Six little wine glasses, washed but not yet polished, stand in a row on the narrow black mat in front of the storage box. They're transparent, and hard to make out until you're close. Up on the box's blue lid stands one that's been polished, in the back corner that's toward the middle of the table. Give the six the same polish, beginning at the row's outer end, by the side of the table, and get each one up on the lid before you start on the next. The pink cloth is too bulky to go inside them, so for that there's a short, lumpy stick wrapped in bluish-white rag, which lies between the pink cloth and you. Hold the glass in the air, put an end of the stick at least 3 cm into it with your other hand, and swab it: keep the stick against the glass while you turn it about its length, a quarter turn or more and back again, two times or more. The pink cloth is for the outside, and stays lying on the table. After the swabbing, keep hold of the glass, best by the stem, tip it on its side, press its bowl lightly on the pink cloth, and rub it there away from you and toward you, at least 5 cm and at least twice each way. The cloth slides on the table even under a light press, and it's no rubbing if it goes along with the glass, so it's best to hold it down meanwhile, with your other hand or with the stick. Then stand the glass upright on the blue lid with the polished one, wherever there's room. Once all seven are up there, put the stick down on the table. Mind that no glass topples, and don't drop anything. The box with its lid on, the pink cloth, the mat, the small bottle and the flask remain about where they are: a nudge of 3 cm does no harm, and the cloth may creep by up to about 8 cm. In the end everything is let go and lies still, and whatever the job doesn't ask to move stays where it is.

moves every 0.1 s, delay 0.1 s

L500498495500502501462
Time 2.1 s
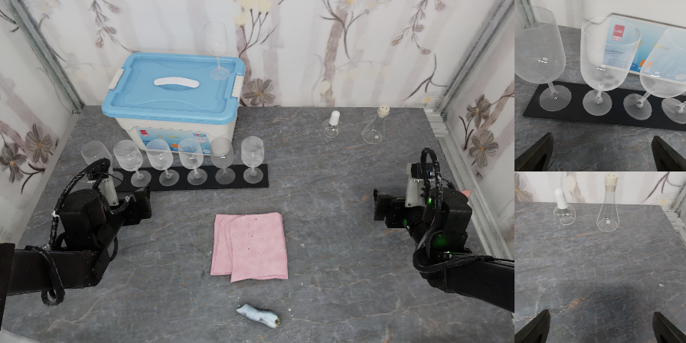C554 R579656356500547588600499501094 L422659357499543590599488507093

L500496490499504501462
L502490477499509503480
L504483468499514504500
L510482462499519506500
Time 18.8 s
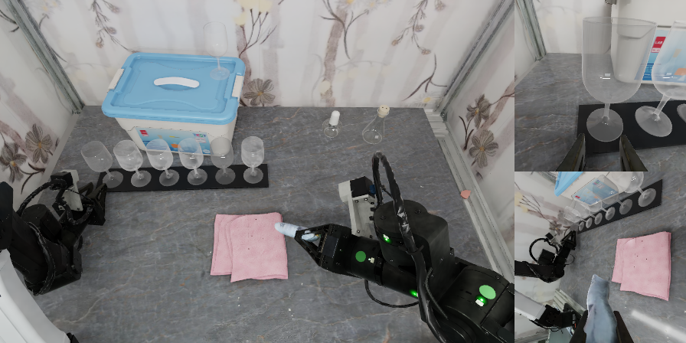C554 R517623313431552550566574514021 L399665366511519598599495490033

L506506529503505502500
L506506527503504501500
L504504520502503501500
L503504514
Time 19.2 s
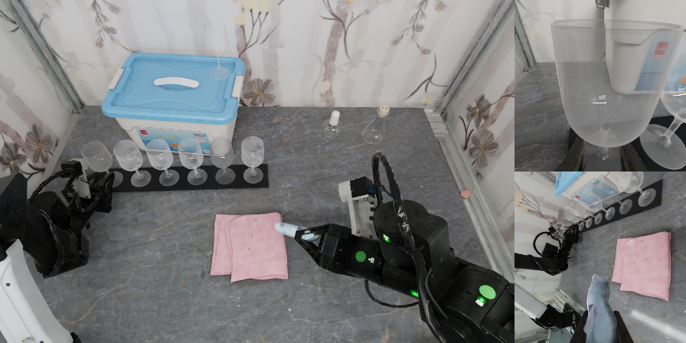C554 R517623313431552550566574514021 L401665376515515598599498485033

L501504506
L500506502
L500508499
L500508499
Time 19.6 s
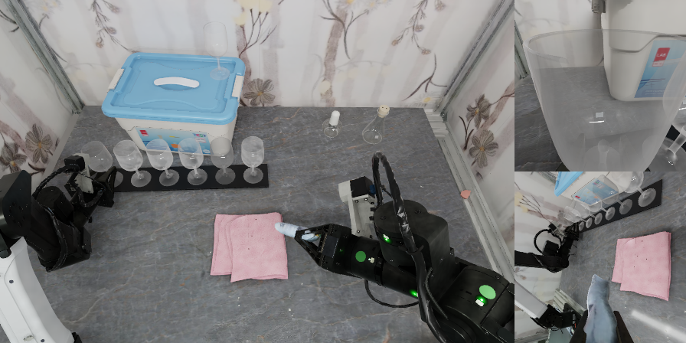C554 R517623313431552550566574514021 L401665378516513598599499484033

L500507499
L500507499
L500507499
L500506499
L500504500
L500502500
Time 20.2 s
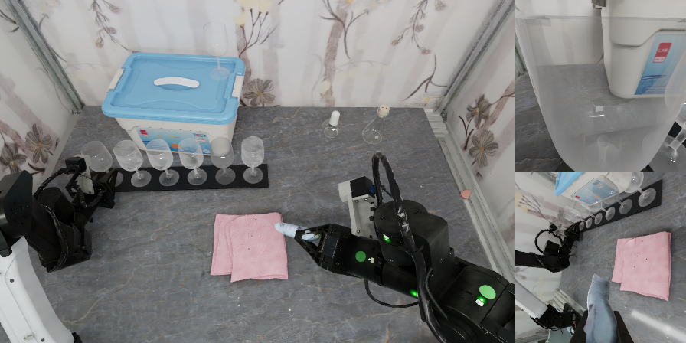C554 R517623313431552550566574514021 L401666378516515598599498484033

hold
hold
hold
hold
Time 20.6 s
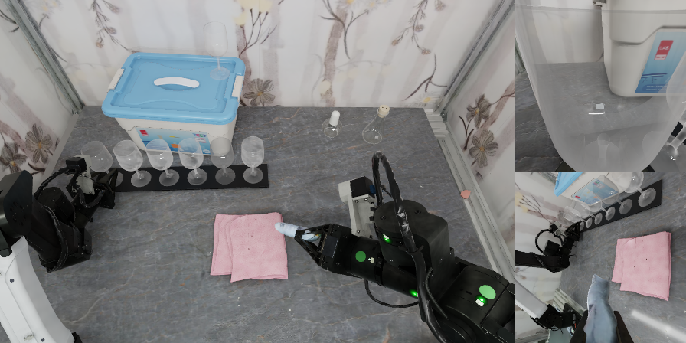C554 R517623313431552550566574514021 L401666378516515597599498484033

hold
L500499500501501500467
L500499500501501500467
L500499500501500500487
L500500500501500500494
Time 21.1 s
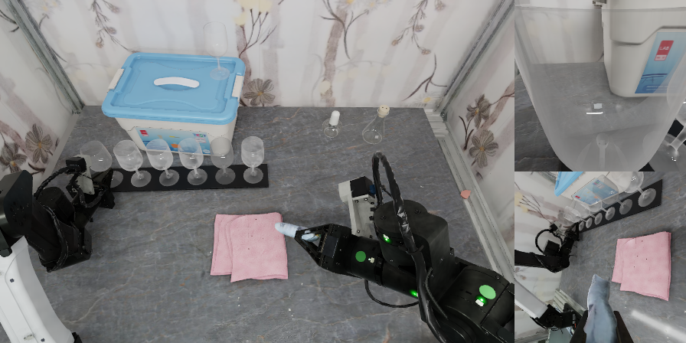C554 R517623313431552550566574514021 L401666378516515597599498484007

L500500500501500500494
L500500499501500500494
L499495498
L499490496
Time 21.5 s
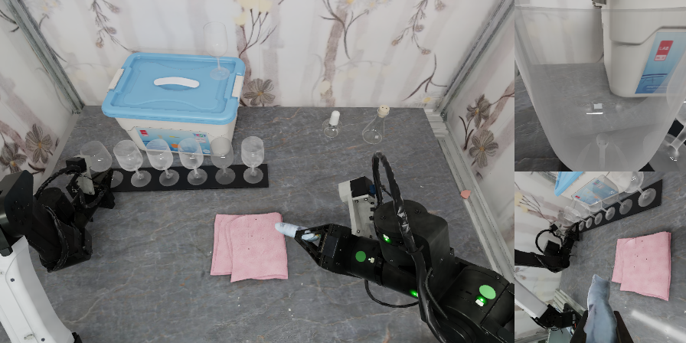C554 R517623313431552550566574514021 L401666378516515598599498484007

L499479488499503503494
L500468480497505505494
L499464470496509509494
L498466467497512513494
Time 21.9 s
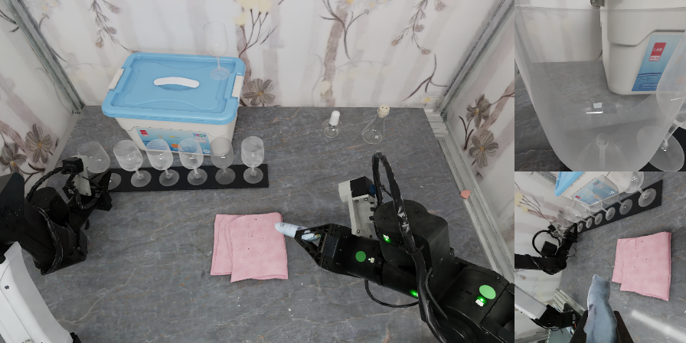C554 R517623313431552550566574514021 L401662374517518597598499482007

L503480465495515515494
L510492464493517515494
L518497465492519515494
L522497465493519515494
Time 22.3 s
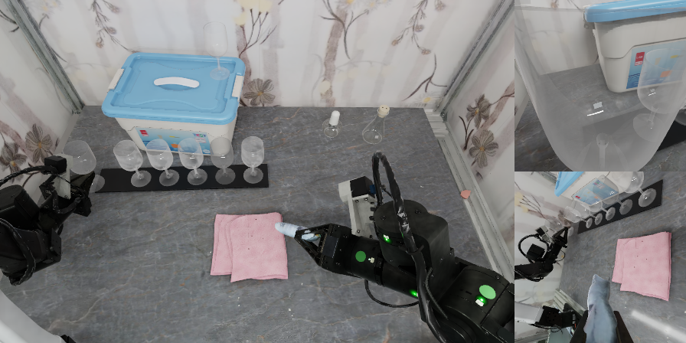C554 R517623313431552550566574514021 L399654364525525594595513471007

L528497467494520516494
L532500467495520516494
R496502501 L545503469495523518494
R491504502 L555506470496525519494
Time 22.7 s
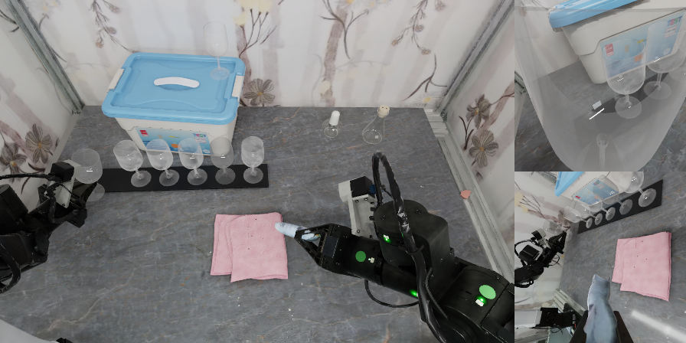C554 R517623313431552550565574514021 L405652356534534588586527456007

R482509504 L570509470496528522494
R475512505 L578511470497530524494
R471514506 L579513470497530527494
R471514508500503502490 L575514471497529528494
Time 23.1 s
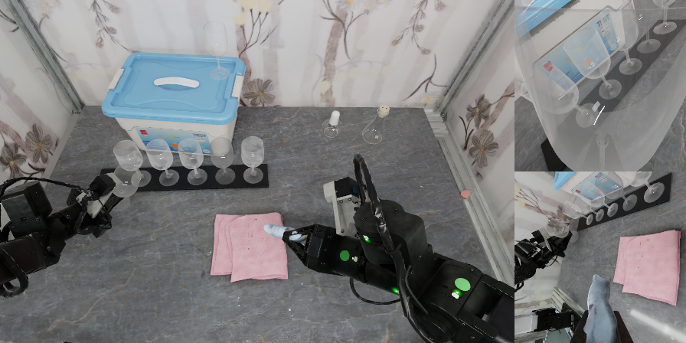C554 R510627314430553548566573516021 L429654349551545573560543432007

R471514509501503502490 L569514471497527528494
R471514510501504502490 L564514472497525528494
R471513510500504502490 L551510478499520525494
R471511510500504503490 L540504485501517522494
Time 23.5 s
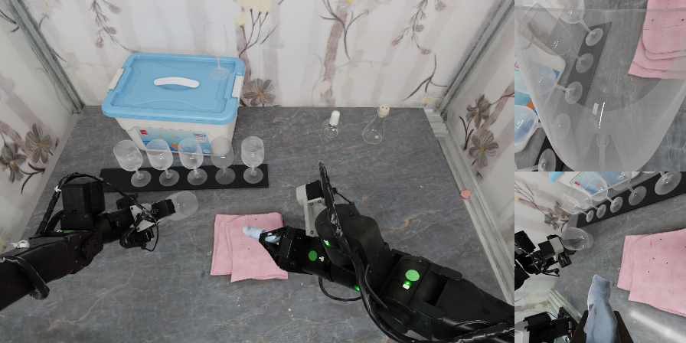C554 R500633315431554547567572517021 L454659340557562554522551417007

R476505509501504504490 L524500491502511516494
R480501508501503504490 L514497495502507512494
R488498506501503504490 L505497497501503508494
R494496504501503503490 L501496499501501504494
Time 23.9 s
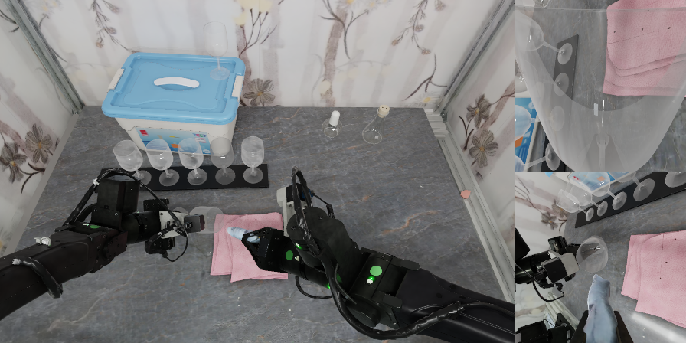C554 R493636318430553548567573517021 L461661338553569549507554416007

R498497501500503502490 L500495499
L501494500
L501493499
L502493499
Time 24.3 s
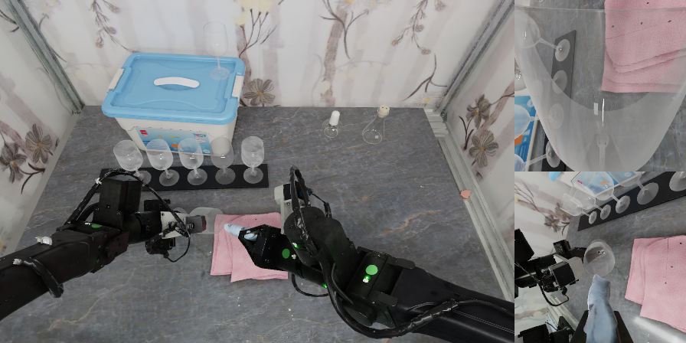C554 R493635318430552549566573517021 L460661338552570549506554416007

L502493500
L502493500
L501493501
L501496500
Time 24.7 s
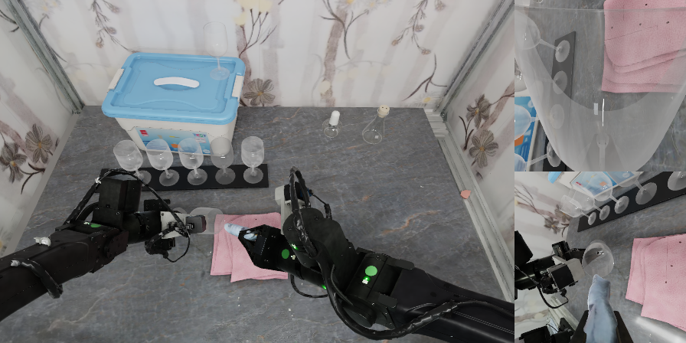C554 R493635318431552550566574515021 L460660338552570549506555416007

L501498500
hold
hold
R499501499 L507499498500503500494
R499500499 L513498497500505500494
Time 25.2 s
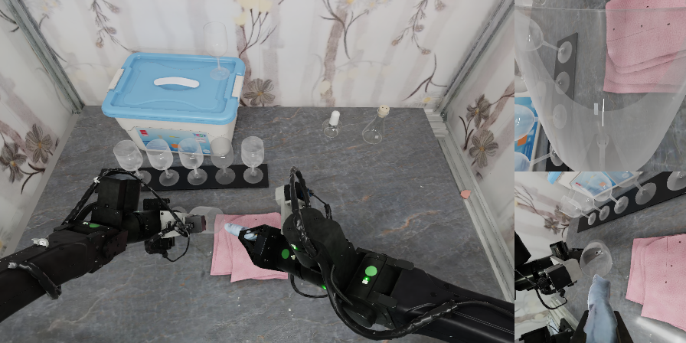C554 R493635318431552550566574515021 L461659338552570549505555417007

L522493494502508499494
L526489492503509499494
R496503502499499499490 L525487492504508498494
R492505505499499498490 L522484494505507498494
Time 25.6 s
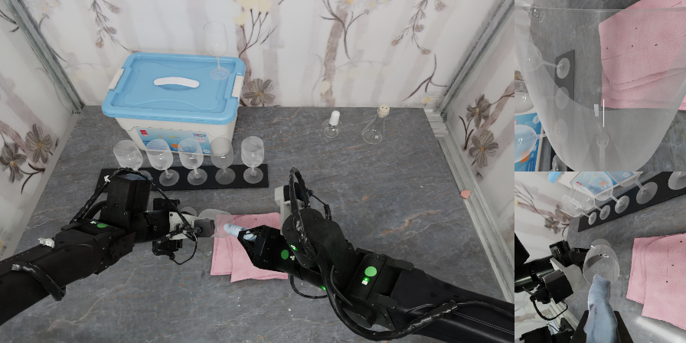C554 R492635318430551550566574515021 L468657335557568545497557418007

R491508508498500497490 L515488497504505498494
R492510509498500497490 L510492499502503499494
R501508514498503498490 L504496500
R509506519499505498490 L502497500
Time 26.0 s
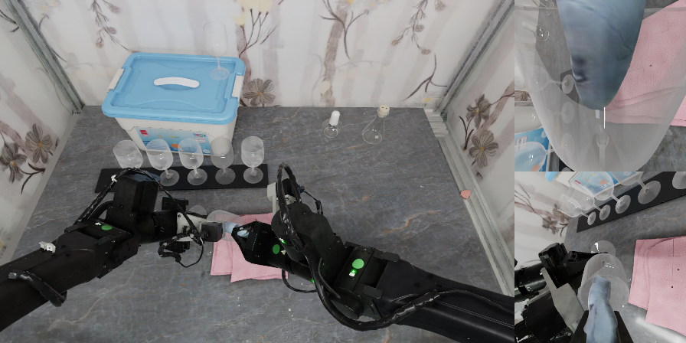C554 R489636320431554549567573514021 L472654334560566545494560420007

R514504521499506499490
R515503522499507499490
R512505515515492486490
R511507513531479472490
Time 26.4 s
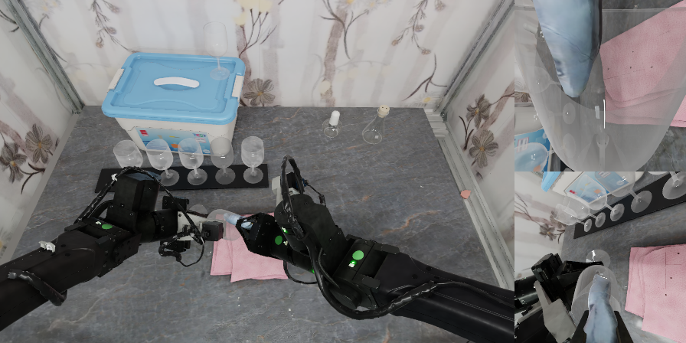C554 R491636324433553552568572514021 L472653335560566545494560420007

R512507513545469461490
R514507514552464455490 L500502498
R514506515556462453490 L500502498
R515506516557461451490 L500503498
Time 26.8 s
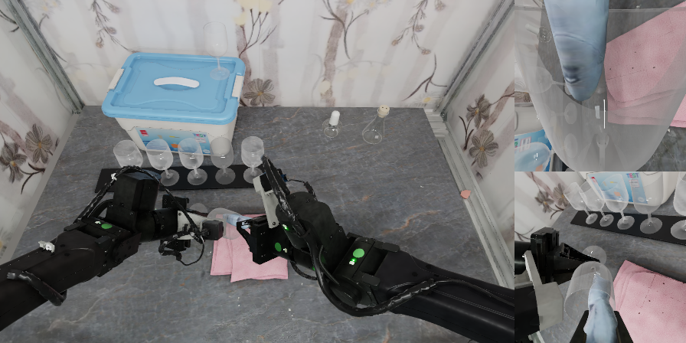C554 R491636325433554551572530563021 L473652335560565546495561421007

R515505516558461450490 L500503498
R515504517559460450490 L500504497
R514503517559460450490 L500504497
R513502517560460450490 L500504497
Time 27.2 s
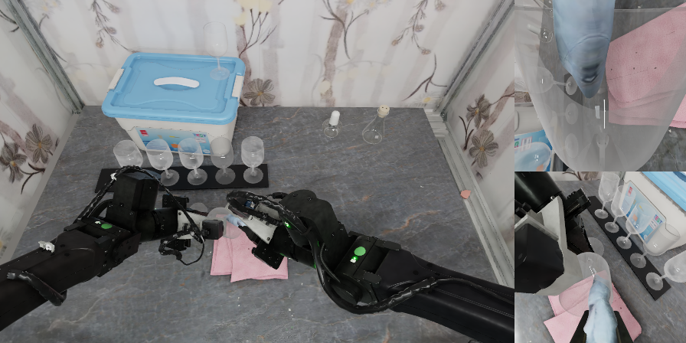C554 R492636325433553552536462585021 L473652335560565546495561421007

R512502516544473463490 L500504497
R512502516528485476490 L500503497
R512503514499508499490 L500503497
R511504512476525518490 L500503497
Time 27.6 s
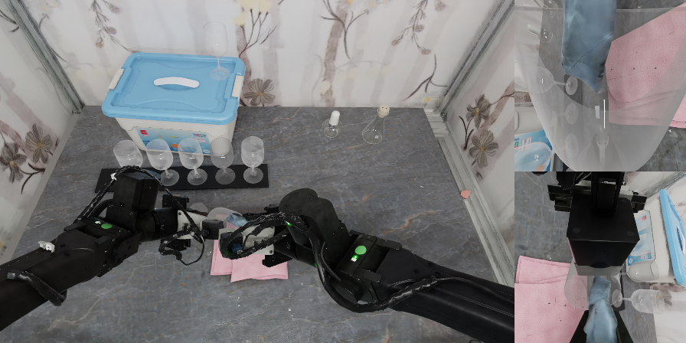C554 R492636325433553552502431572021 L473652335560565546495561421007

R511505511460538531490 L499503498
R511506510450545538490 L499503498
R510506509446548542490 L499503498
R509507508443550543490 L499503498
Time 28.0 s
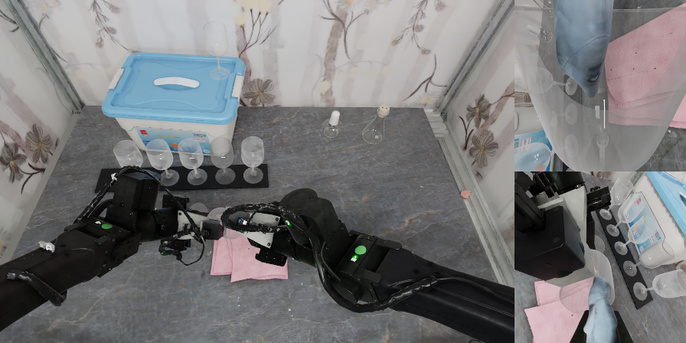C554 R492636325433553552538465586021 L473652335560565546495561421007

R509506508442551544490 L499503498
R508506508441551544490 L499502499
R508505508441551544490
R508504509441551544490
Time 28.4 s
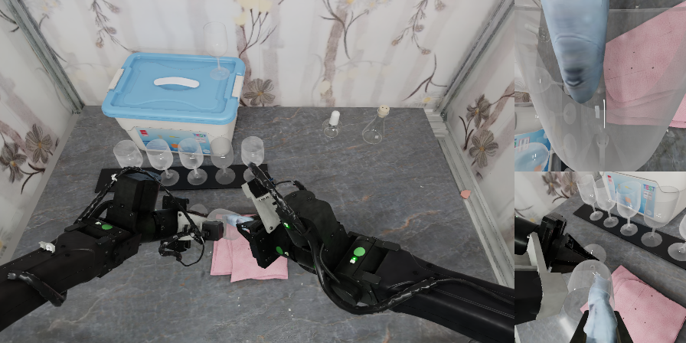C554 R491636325432553550573540556021 L473653335560566545495560420007

R508504510457539531490
R509504510473527519490
R511505511503505496490
R512507512525487478490 L501499501
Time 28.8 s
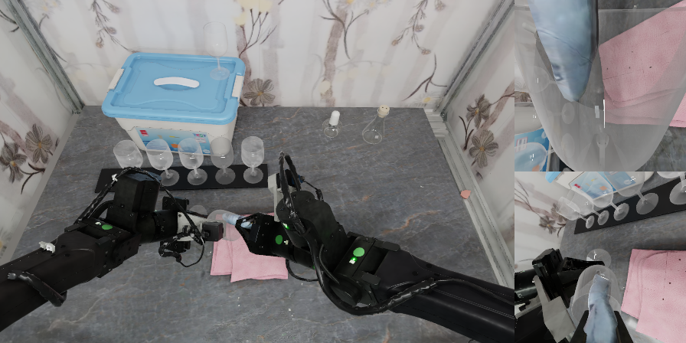C554 R491636324432553550568571519021 L472653334560566545494559420007

R514507513542474464490 L501499501
R515508514552467457490
R516507516556464453490
R516506517559462452490
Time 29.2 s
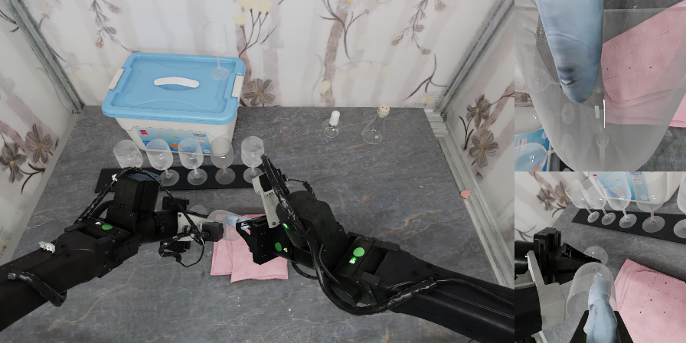C554 R491636324432554550571531564021 L472653334560566545494559420007

R516505518560462451490
R516504519560462451490
R515502519561462451490
R514501519561461450490
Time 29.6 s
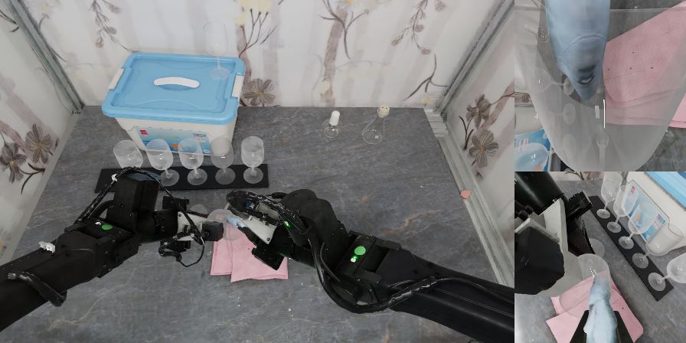C554 R491636325433554551535463586021 L473653334560566545494560420007

R513501518545474463490
R513501518529486476490
R513502516500509499490
R513503515477526517490
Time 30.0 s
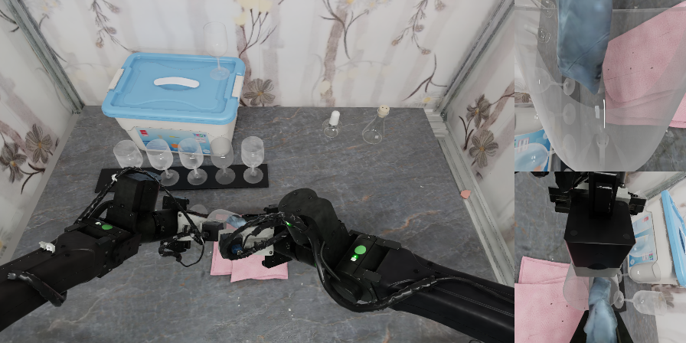C554 R492636325433554551501432573021 L473653334560566545494560420007

R512504513460539531490
R511505512451546538490
R511505511446550541490
R510506510444551543490
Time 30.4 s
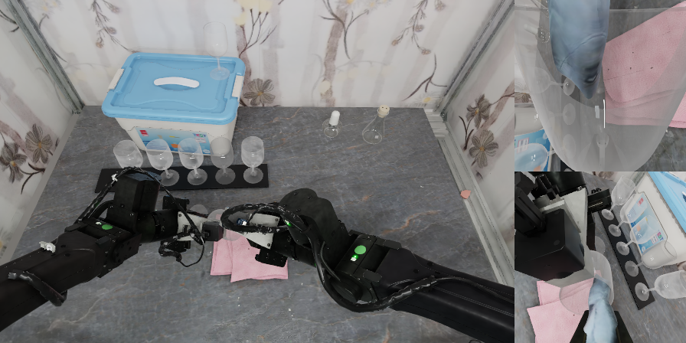C554 R491636325432554550543473586021 L473653334560566545494560420007

R509505509443552544490
R509505509442552544490
R508504510442552544490
R508503510442552544490
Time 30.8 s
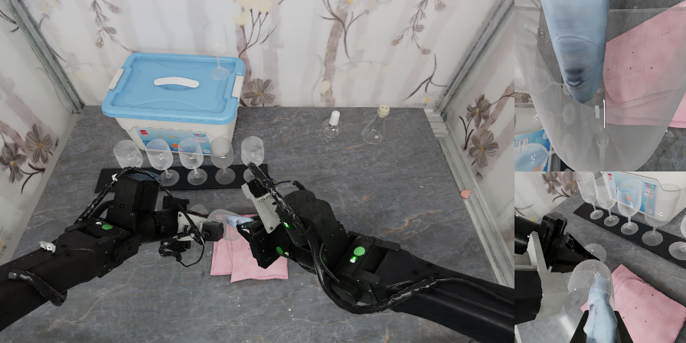C554 R491636324432554549572540556021 L473653334560566545494560420007

R500503497457536531490
R492503484473519518490
R494504487487510508490
R498504491493505504490 L500498502
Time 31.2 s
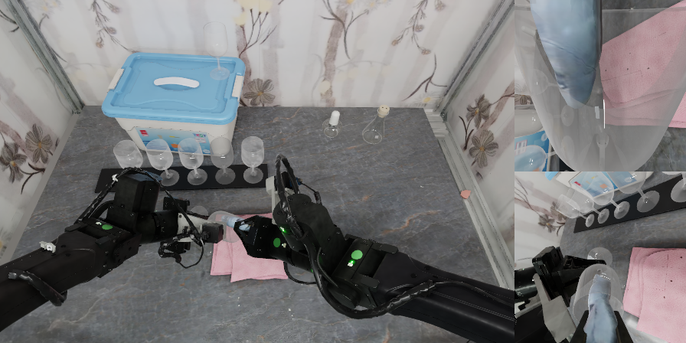C554 R489636321431554549568571518021 L473654333561566543493559420007

R503504499496504502490 L500497504
R505504501498503500490 L499497504
R504504500 L499497505
R504504500 L499497504
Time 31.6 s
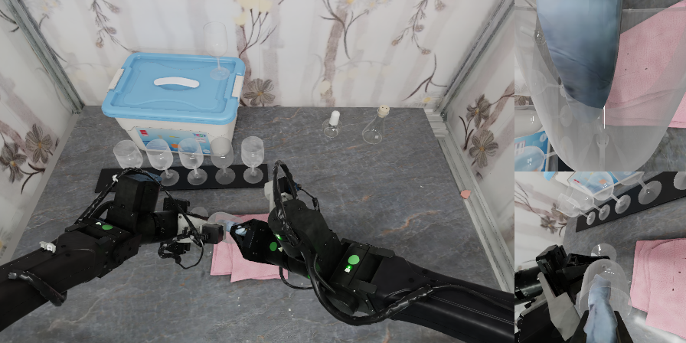C554 R489636321432554549567573514021 L473654333561566543493559420007

R504504500 L499497504
R503504499 L499497504
R503504499 L499497504
R503504499 L499497504
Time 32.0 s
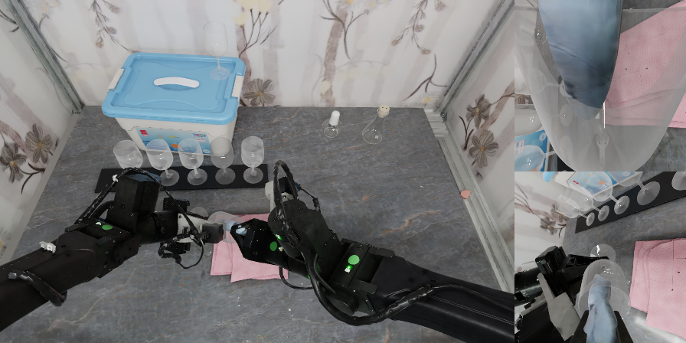C554 R489636321432554550568573514021 L473654333561567544494559419007

R503503499 L500497503
L501497502
L501498502
L500498501
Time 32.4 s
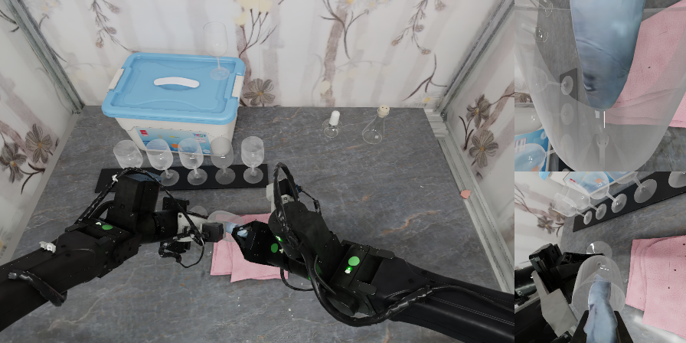C554 R489637321432555549568572513021 L472654334560566544494559420007

L500498501
hold
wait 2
R506496496501499502490
R512493492502499503490
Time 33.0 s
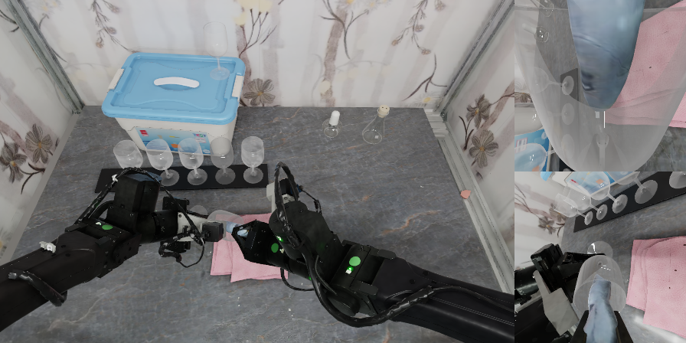C554 R490637320432554549568572513021 L473654334560566545494559420007

R525484481505499508490
R534474474508499512490
R539474476505499510490 L501500499503499501494
R536476483502499507490 L501501497504497503494
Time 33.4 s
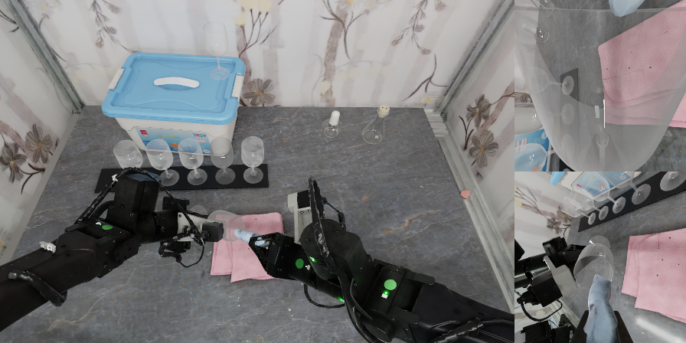C554 R501631313428545553561577518021 L472654334560566545494560420007

R525494502491499496490 L500504494507494506494
R516517513482498484490 L498509490508491509494
R507531522474497476490 L495513489509488511494
R502530524472495475490 L493513492510486512494
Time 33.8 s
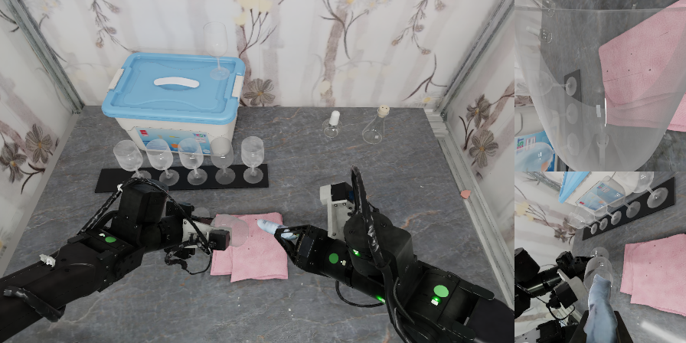C554 R509629319434554552567574507021 L475654331554566552492566425007

R504530521471494476490 L491512495512485513494
R505529520471494476490 L489511497513484513494
R506530517470494476490 L488511497513483512494
R507530516470495476490 L488510497513483512494
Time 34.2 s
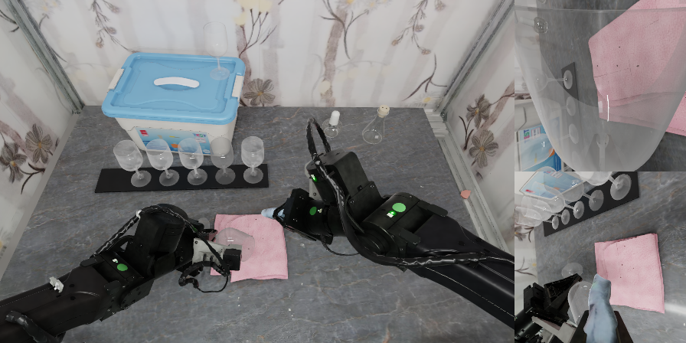C554 R509636331449579534582557489021 L475658327541566563489572432007

R510537513471495477490 L488510498514483511494
R512543511471496477490 L487511498514483511494
R512544501476496482490 L486514498514482512494
R510539493482497488490 L485514498513482512494
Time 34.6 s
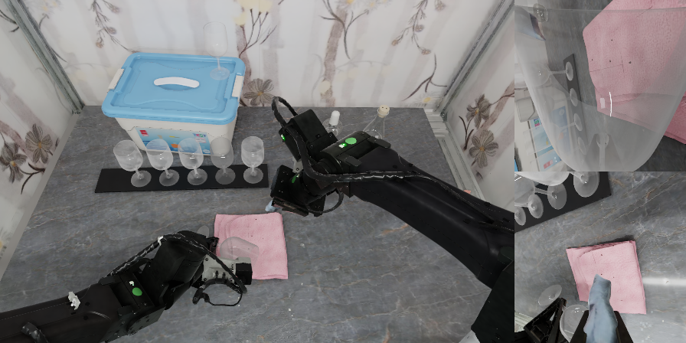C554 R510647340467593513591535479021 L476661324528562574486579440007

R508539489485497491490 L485510499512484509494
R503541494487498492490 L484507500511485507494
R502548493485498491490 L485514501507488508494
R503548491485498491490 L486523502502491510494
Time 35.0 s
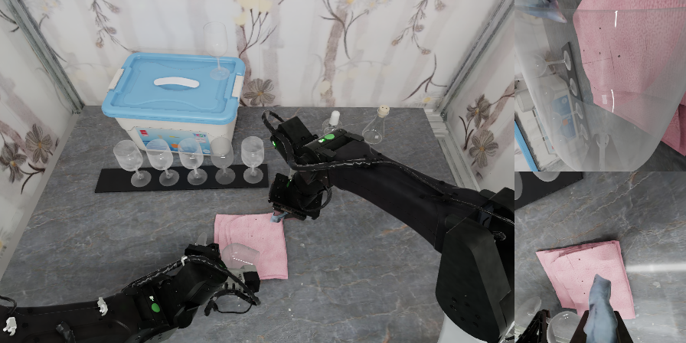C554 R511659338474597502594525477021 L475664323516556581484582446007

R503529490489498494490 L487530502498494512494
R504518488492498496490 L490528502497495511494
R505516487492498496490 L491520507498495509494
R505516487492498496490 L486519509497494509494
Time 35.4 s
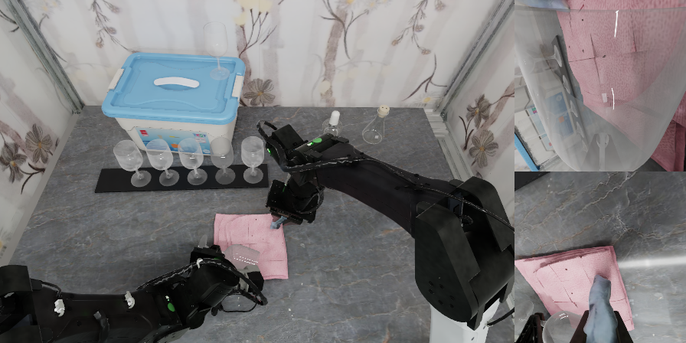C554 R511662339476597499594524476021 L477669325510557582484582445007

R506516488492498496490 L481520519496491510494
R506516488492498496490 L478520530496487510494
R506517488492498496490 L477521537496485509494
R505516488492498496490 L477521537496486509494
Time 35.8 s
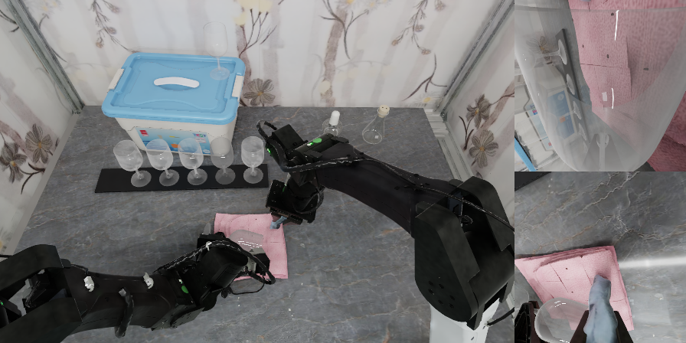C554 R511662339476597499594524477021 L477669336503556583491583445007

R506514489493499496490 L478520527495489509494
R506514489493499496490 L478521518495491509494
R506514489493499496490 L480521498494496510494
R506514489493499496490 L482521484493499510494
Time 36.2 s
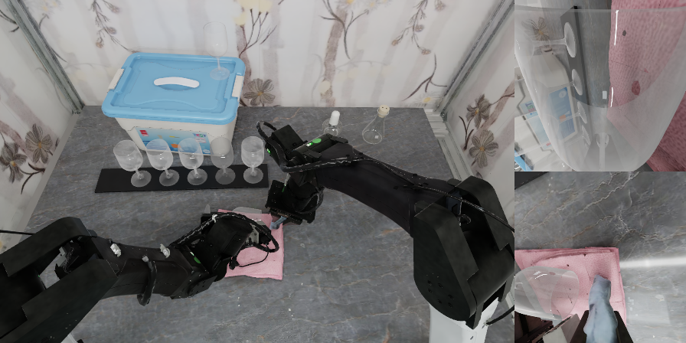C554 R511662339475597499594524477021 L476669346496555584496584445007

R506514489493499496490 L483520466493504511494
R506514489493500496490 L483520452493507512494
R506514489493500496490 L484520442493511513494
R507514490493500496490 L486520440492513513494
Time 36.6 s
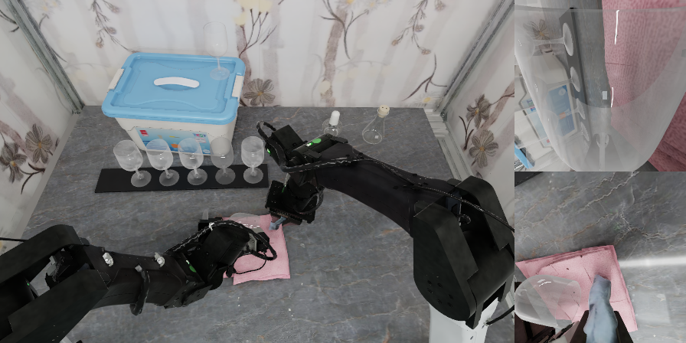C554 R510662338474597498594524478021 L476669337501554584492584446007

R507514491494500495490 L485521450493511512494
R507513491494500495490 L484520461493508512494
R507513491494500495490 L483520481494503511494
R508513491494500495490 L481520494494498511494
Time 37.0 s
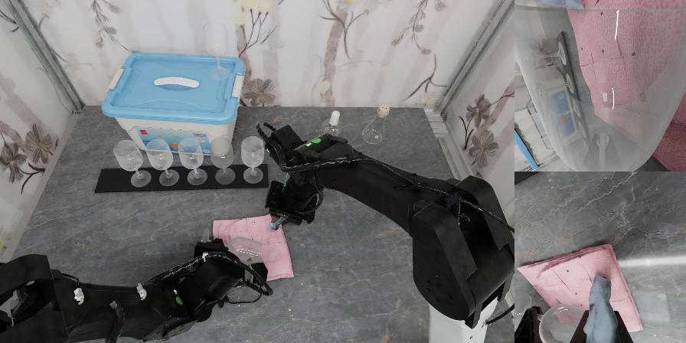C554 R510662338475597498594524477021 L477669327508555583486583446007

R508513491494500495490 L479520512494493510494
R507513491494500495490 L480520526494489510494
R507513491494500495490 L479521537495487509494
R507513491494500496490 L480520537495487508494
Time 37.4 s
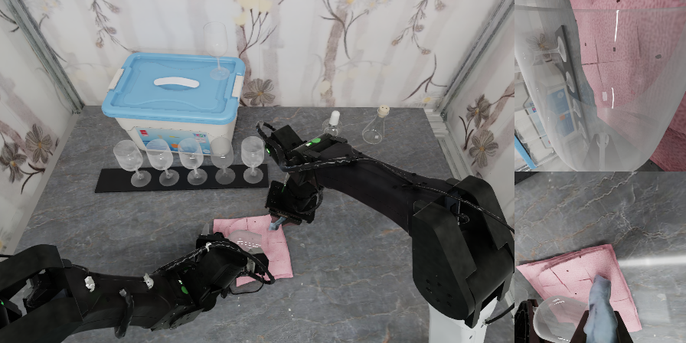C554 R510662338475597497594524477021 L476669336501555584491583445007

R508513491494500496490 L480521527495490508494
R507513491494500496490 L481521517494493509494
R507513490494500495490 L483522498493497509494
R507513490495500495490 L484522484493501510494
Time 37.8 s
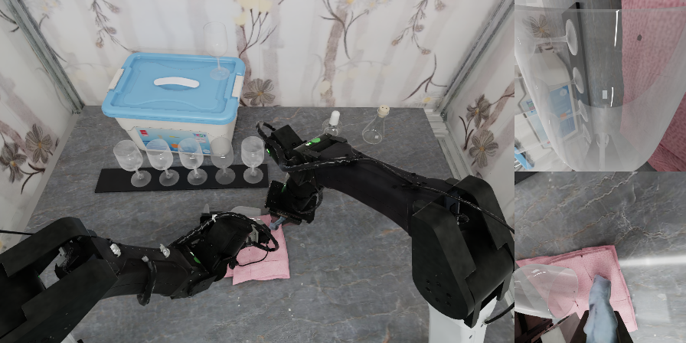C554 R510663338474597497594524477021 L476669346495554584497584446007

R507513490494500495490 L485522465492505511494
R508513491494500495490 L485522450492509512494
R508513491495500495490 L486521440491512513494
R508513491495500495490 L486520440492513513494
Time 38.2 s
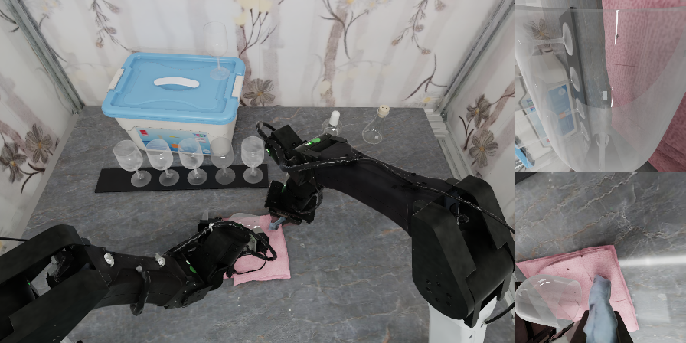C554 R510663338474597497594524478021 L476669337500554584492584446007

R508513491495500495490 L485521451492511512494
R508513491495500495490 L484520461493509512494
R508513491495500495490 L483509475496505508494
R508513492495500495490 L484499481499503504494
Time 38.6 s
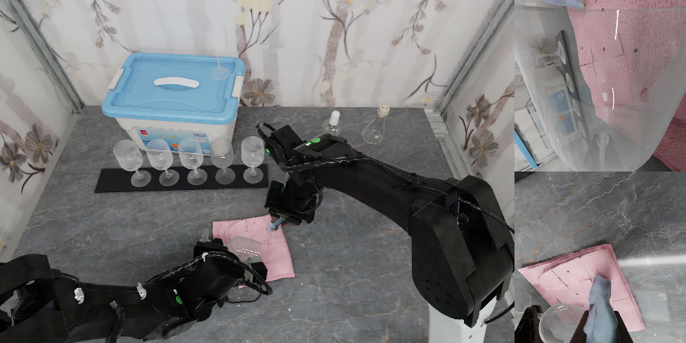C554 R510663338474597497594524478021 L476668327508555583486583446007

R509513492495500495490 L484486487501502500494
R508513492495500495490 L488474493505500495494
R508513491495500495490 L492481495504500496494
R508513491495500495490 L491495496
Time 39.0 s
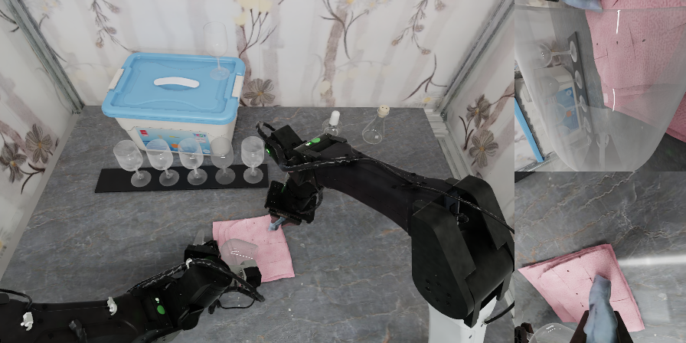C554 R510663338474597497594524478021 L475659325514550586492587451007

R508513491495500495490 L490509495499499505494
R508513491495500495490 L489513495498499506494
R508513491495500495490 L490511495498499505494
R508513492495500495490 L490511495498499505494
